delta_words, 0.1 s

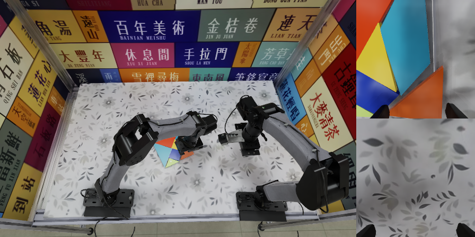R 276 789 338, 0 100 -1, -6 1 100, 92. L 49 882 350, -8 100 -3, 93 9 36, 62. Camera 906, 1 86 51, 100 -1 0

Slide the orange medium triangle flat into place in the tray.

R right 0 L right 0 tipaway 0 close 8
